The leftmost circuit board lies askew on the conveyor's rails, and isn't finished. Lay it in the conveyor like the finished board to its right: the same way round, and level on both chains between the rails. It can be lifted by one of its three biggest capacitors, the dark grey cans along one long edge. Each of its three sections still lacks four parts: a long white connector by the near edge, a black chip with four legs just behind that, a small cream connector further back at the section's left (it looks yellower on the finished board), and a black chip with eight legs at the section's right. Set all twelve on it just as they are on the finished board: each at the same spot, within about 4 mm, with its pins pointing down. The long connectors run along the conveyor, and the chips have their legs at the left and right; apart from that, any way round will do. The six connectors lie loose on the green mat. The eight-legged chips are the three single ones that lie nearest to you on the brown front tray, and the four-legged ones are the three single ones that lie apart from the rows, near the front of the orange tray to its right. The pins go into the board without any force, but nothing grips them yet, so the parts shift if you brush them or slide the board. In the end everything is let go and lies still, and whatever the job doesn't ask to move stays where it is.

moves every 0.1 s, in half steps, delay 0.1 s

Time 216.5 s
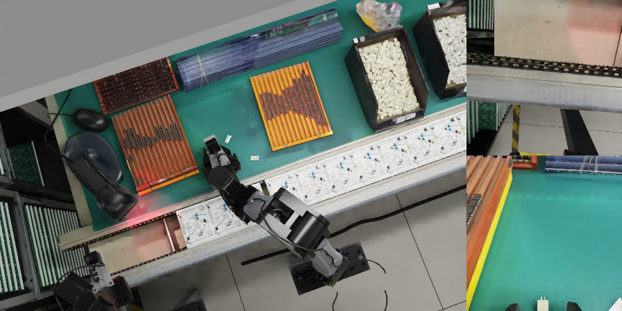C581 R476833312464549579590498543034 L418814215493599515591500542030

R498514500
R498510500
R498506500
R498504500
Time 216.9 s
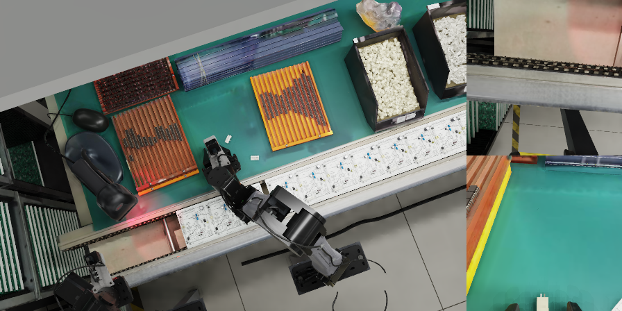C581 R476835312464549579590498543034 L418814215493599515591500542030

hold
hold
hold
hold
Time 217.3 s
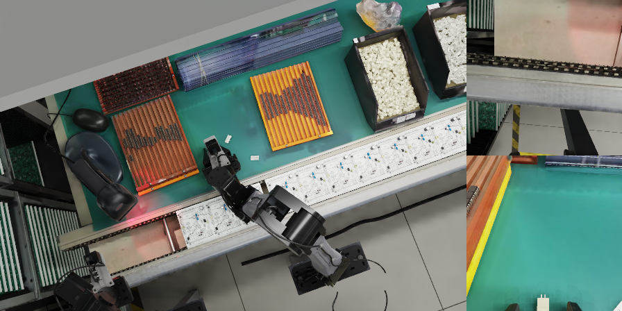C581 R476835312463549579590498543034 L418814215493599515591500542030

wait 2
R500502500500500500495
R500502500500500500495
R500502500500500498492
R500502498500500498492
